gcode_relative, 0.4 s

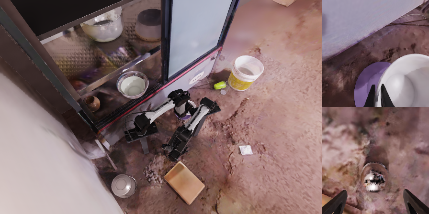R -102 40 68, 22 25 -94, 77 -64 1, 89. L 237 -191 143, 68 -31 -66, -33 -94 10, 8. Camera -445 258 1488, 48 -18 -86, -35 -94 0

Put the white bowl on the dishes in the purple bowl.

T1 G91 G1 X0.0 Y0.0 Z0.0 A0.0 B0.0 C0.0 S89.8
T2 G91 G1 X-0.8 Y1.3 Z-0.8 A0.0 B-0.1 C0.1 S0.0
